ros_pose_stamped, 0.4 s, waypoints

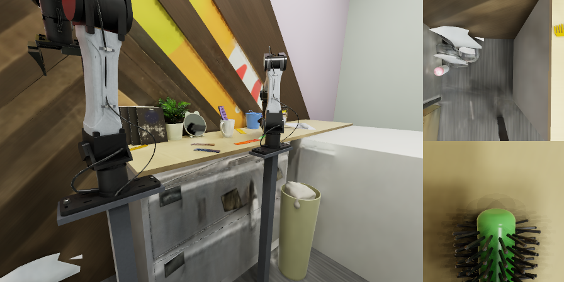R 224 -591 20, 4 -15 -99, -95 -30 1, 23. L 274 357 308, 44 -1 -90, 0 -100 1, 91. Camera -448 375 230, 77 -60 -22, -62 -79 -1
right_pose: {position: {x: 0.2243, y: -0.5913, z: 0.0200}, orientation: {x: 0.805, y: -0.588, z: 0.063, w: 0.049}}
right_gripper: {position: 0.0232}
left_pose: {position: {x: 0.2736, y: 0.3565, z: 0.3082}, orientation: {x: 0.974, y: 0.000, z: 0.228, w: 0.003}}
left_gripper: {position: 0.0908}

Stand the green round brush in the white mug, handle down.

right_pose: {position: {x: 0.2692, y: -0.5313, z: 0.1397}, orientation: {x: 0.840, y: -0.472, z: 0.256, w: 0.081}}
right_gripper: {position: 0.0000}
left_gripper: {position: 0.0918}
